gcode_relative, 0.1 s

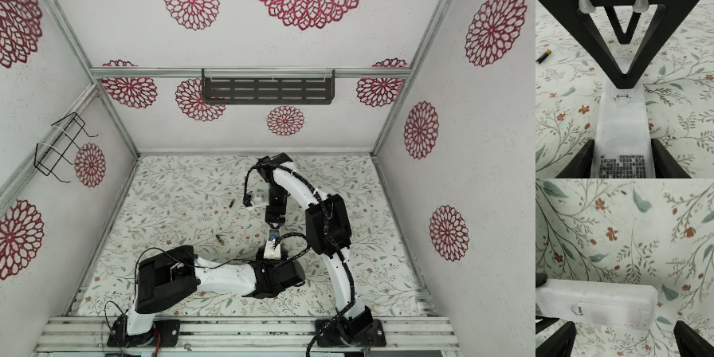R 349 -91 91, -16 2 -99, 98 -9 -16, 90. L 246 -80 63, 87 -7 -49, -9 -100 -2, 49. Camera -127 -62 887, 64 0 -77, 0 -100 0

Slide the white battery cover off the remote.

T1 G91 G1 X0.0 Y0.0 Z0.0 A0.0 B0.0 C0.0 S91.2
T2 G91 G1 X0.0 Y0.8 Z0.0 A0.5 B-0.2 C-0.1 S5.9
